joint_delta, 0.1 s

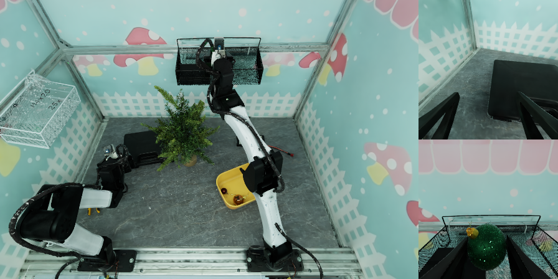R joints 24 130 142 1 23 -5, 615 -100 475, 98 1 19, 0 -100 1, 55. L joints -3 90 22 51 -23 -6, 389 343 111, 91 33 -27, 34 -94 0, 91. Camera -124 -66 873, 63 0 -78, 0 -100 0

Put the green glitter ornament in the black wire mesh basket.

R495547540505490500493
